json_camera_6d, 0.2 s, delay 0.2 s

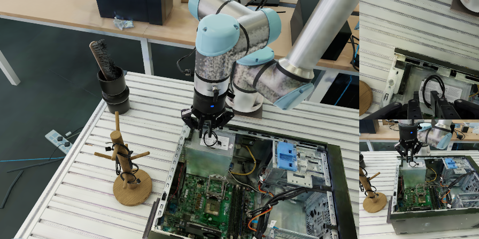R 70 35 681, 0 64 77, 100 -5 4, 21. Camera 742, 0 -64 -77
{"arm": {"position": [0.070, 0.035, 0.681], "rotation": [-0.060, -0.766, 0.640, 0.998, -0.047, 0.038], "gripper": 0.021}}

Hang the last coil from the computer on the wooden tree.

{"arm": {"position": [0.071, 0.050, 0.699], "rotation": [-0.060, -0.766, 0.640, 0.998, -0.047, 0.037], "gripper": 0.021}}
